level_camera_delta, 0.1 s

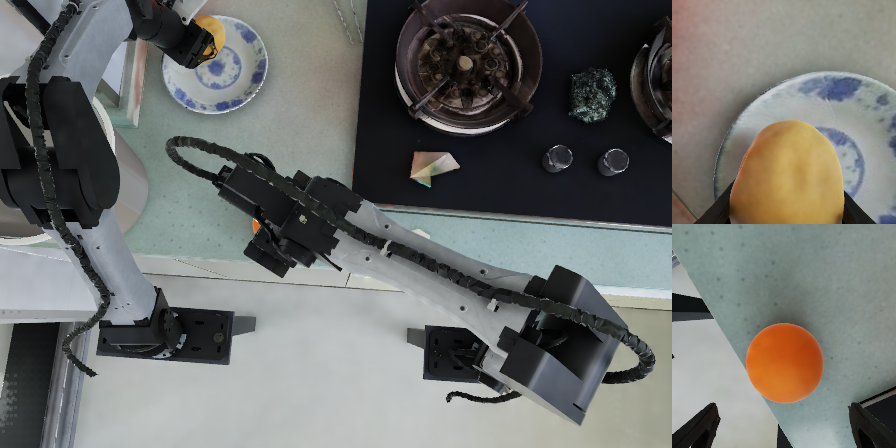R -75 718 129, -25 96 15, 53 0 85, 93. L -231 767 447, 26 92 29, 77 -2 -64, 59. Camera 816, 0 98 18, 100 0 0

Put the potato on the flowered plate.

R500500500 L496503501501499502493
